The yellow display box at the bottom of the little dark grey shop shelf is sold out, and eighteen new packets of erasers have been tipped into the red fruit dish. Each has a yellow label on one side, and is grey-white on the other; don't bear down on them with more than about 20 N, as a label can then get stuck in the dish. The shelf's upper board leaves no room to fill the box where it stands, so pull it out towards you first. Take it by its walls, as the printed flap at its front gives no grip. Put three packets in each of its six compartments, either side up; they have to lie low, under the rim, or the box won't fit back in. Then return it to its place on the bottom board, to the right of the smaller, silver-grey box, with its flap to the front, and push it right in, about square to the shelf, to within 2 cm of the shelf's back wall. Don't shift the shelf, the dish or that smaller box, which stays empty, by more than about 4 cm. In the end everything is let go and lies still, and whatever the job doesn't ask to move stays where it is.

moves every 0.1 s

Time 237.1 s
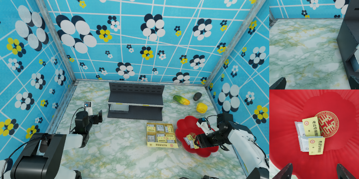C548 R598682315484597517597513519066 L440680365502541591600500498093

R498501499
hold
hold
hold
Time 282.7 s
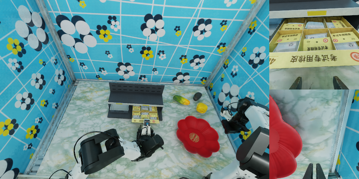C548 R639676327511599498599489498005 L522690344505538592600503494046

L498502499
hold
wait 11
L500499507
L501498513
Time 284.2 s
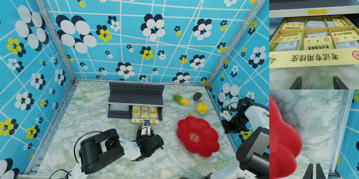C548 R639676327511599498599489498005 L522691345504539592600504494046

L502497520
L505495523
L508494523500502497500
L509494522500503497500
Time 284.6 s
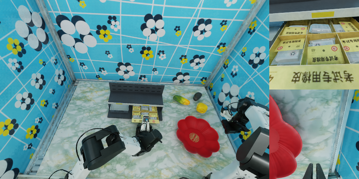C548 R639675327511599498599489498005 L521691351501540592600506496046

L510495522501503497500
L509495523501503497500
L508495526501502496500
L507494527501502496500
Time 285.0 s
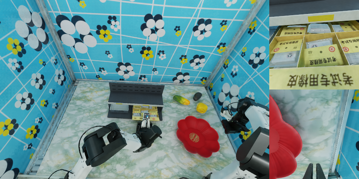C548 R639675327511599498599489498005 L522692357502540592600507495046

L506493527501501496500
L506493526501502496500
L506493522502502496500
L506493520502502496500
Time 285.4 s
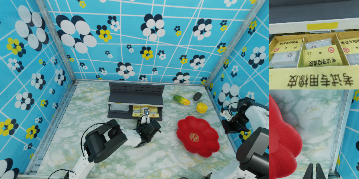C548 R639675327511599498599489498005 L522692362502541591600506495046

L506493517502502496500
L506492517502501496500
L506492514502501496500
L506492512502501496500
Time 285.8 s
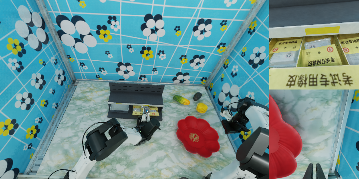C548 R639675327511599498599489498005 L522692365502541591600506495046

L505492509502501496500
L505493508502501496500
L505492507502501496500
L505492507502501496500
L505493507502501496500
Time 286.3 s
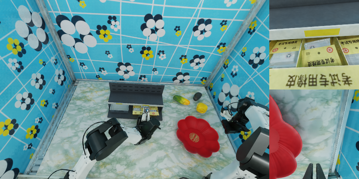C548 R639675327511599498599489498005 L523692366503540591600506494046

L504493505502501496500
L504494503501501497500
L503495501
L503496500
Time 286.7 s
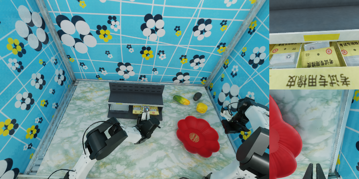C548 R639675327511599498599489498005 L523691367504540592600504494046

L502497499
L502497499
L502497500
L502497500
L502497500
L502497499
L501498499
L500498499
L500498499
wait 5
L500498491
L499498483
L497497473
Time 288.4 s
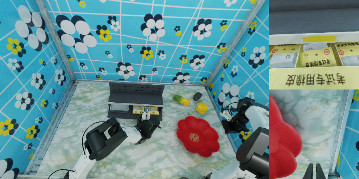C548 R639675327511599498599489498005 L524690366506539592600502493046

L496498463
L489497460
L482495461500497503500
L467488465500496504500
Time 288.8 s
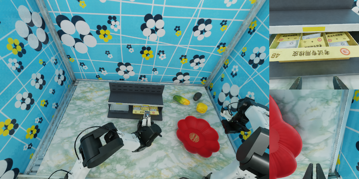C548 R639675327511599498599489498005 L524686355509538592600499490046

L456482469499495505500
L448478472499496505500
L447476473499496506500
L451483475498497507500
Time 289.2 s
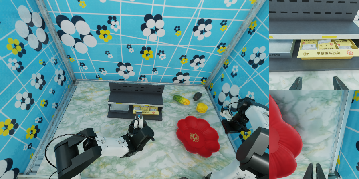C548 R639675327511599498599489498005 L512673347509536593600496492046

L454489478497497508500
L463500482496497509500
L469507486496497510500
L477515490495498511500
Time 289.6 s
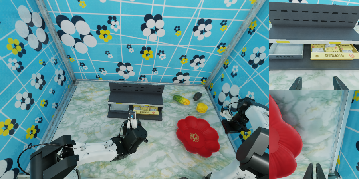C548 R639675327511599498599489498005 L504666343509535593600494492046

L481519493495498511500
L484519494496498510500
L487517494496498509500
L487517494497498508500
